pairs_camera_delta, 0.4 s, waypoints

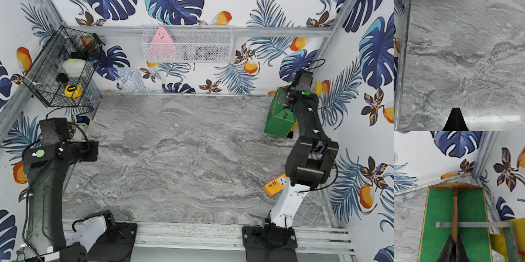R 416 -151 928, 27 -20 94, 94 28 -21, 5. L -369 65 746, 3 0 100, 100 2 -3, 0. Camera 903, -1 -56 -83

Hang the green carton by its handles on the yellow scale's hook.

R: position x=+1 y=+2 z=-1 rotation rx=-0.8 ry=+0.0 rz=+0.2 grip=+15 | L: position x=+0 y=+0 z=+0 rotation rx=+0.1 ry=+0.1 rz=+0.0
